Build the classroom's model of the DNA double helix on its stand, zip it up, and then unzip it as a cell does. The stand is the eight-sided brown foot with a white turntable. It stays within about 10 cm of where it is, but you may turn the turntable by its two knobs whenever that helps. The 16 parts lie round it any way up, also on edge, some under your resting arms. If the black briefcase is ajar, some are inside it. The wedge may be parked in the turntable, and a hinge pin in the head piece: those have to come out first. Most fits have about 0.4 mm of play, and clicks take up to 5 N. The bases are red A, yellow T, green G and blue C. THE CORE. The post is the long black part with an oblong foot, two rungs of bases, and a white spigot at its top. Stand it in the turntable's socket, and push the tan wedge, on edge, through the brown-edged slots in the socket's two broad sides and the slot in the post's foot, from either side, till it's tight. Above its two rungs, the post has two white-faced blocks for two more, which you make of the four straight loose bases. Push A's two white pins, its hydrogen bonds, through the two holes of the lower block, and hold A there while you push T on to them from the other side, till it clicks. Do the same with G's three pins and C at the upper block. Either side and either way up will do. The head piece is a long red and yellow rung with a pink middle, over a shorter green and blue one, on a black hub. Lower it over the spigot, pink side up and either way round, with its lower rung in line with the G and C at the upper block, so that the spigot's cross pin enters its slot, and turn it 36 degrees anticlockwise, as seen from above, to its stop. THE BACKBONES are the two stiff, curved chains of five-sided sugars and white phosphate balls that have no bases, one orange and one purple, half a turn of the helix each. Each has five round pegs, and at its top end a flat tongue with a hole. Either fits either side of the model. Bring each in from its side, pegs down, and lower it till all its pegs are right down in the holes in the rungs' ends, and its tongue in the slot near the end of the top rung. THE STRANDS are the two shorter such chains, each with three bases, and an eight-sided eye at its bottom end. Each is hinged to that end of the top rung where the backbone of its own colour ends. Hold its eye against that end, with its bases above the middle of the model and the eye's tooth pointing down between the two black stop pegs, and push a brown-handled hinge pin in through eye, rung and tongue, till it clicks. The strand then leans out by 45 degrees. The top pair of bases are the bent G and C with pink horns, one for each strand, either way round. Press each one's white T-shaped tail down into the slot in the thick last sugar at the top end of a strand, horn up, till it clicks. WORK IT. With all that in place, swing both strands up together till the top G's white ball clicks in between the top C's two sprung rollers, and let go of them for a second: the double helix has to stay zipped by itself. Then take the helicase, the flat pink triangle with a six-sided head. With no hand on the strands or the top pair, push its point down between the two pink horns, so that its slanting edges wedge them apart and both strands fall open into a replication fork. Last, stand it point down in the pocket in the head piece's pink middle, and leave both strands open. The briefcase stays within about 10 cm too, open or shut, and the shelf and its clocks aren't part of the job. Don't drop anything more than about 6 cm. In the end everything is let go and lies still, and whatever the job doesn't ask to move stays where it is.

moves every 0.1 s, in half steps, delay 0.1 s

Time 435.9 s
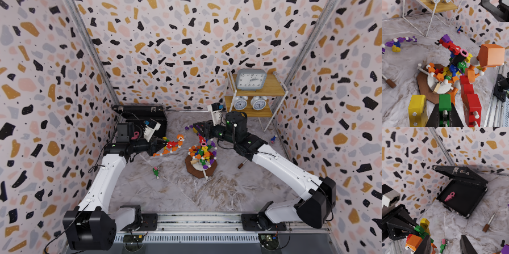C551 R507636368423530556563551559030 L473657354581543539556461427011

R438622576468542467500 L390528448498508502490
R438624566473538466500 L406508450499506492490
R449602543482528473500 L436492454500504484490
R462576525489520480500 L455484461503504480490
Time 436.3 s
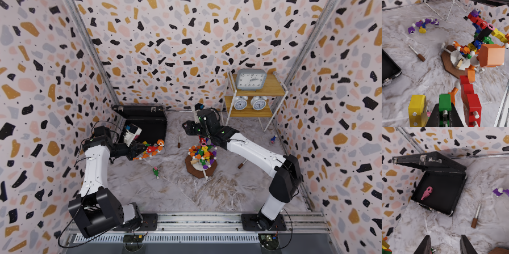C551 R495655381441552562580547537030 L449663351574552544564467431011

R478554515492516485500 L491482466501506478490
R478542515496514487500 L510482475499506478490
R476546515496514487500 L523484481497506477490
R477558509494512483500 L520484487497504477490
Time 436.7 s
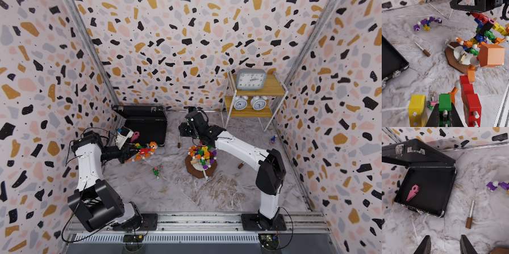C551 R491664385452560564587541527030 L443662348574551544563469429011

R484546502496508487500 L518484490497502477490
R492530499497506492500 L518484490497502477490
R496512497 L515486492497500481490
R494504497 L511490494496500485490
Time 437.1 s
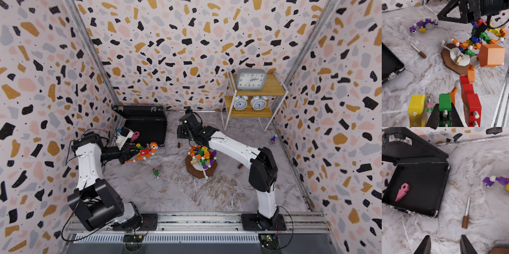C551 R489670386458564564590536523030 L445662348576548543561467428011

R492504497 L507494495497498490490
R490504497 L504498499497498493490
R490504497
R492504497 L502504498
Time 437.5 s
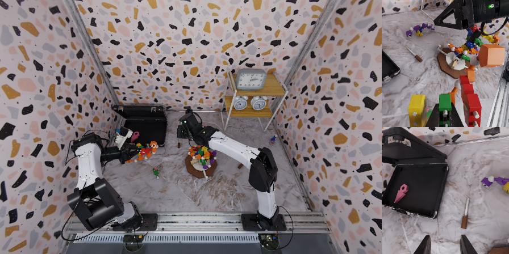C551 R489670386459564565591536522030 L446660347579544543560463428011

R496506497 L500506498
R500504500 L500506498
L500504498
hold
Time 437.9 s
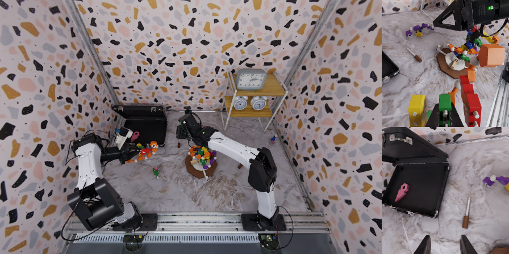C551 R489670386459564565591536523030 L446660347579544543559463429011

hold
hold
R495518503499504496500
R491536509497508492500
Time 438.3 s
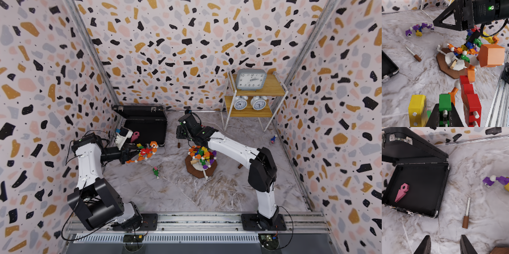C551 R489670386459564565591536522030 L446660347579544543560462429011

R484552510496510485500
R483560508496512483500
R488548502496510483500
R492536501498508488500
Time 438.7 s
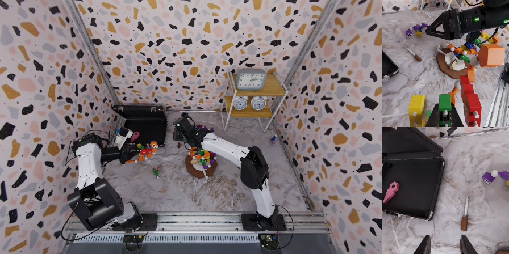C551 R485680387467568565594529518030 L446660347579544543560462429011

R497524504499508490500
R501522506499510490500
R499532506500512486500
R498546502500512484500
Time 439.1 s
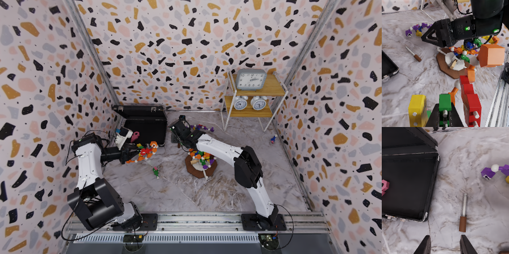C551 R483685388473569567596525514030 L446660347579544543560462429011

R496546497498510484500
R499540496498508486500
R500528500500508488500
R502520500501508490500
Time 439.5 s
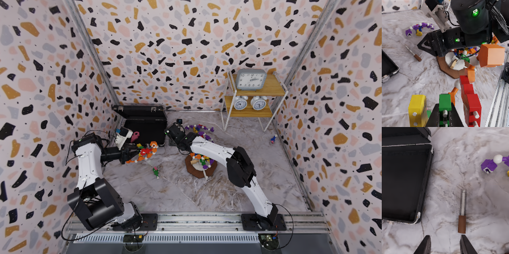C551 R482692388479572567598518511030 L446660347579544543560462429011

R504518501501508490500
R505520497501506490500
R507522497501506490500
R507522495501506490500
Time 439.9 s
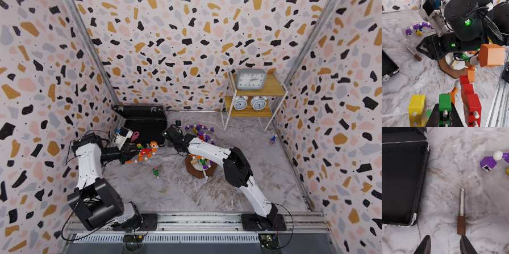C551 R481695388483572568599515509030 L446660347579544543560462429011

R509524495499506490500
R509524495499508490500
R507522497501508490500
R507520497501508490500
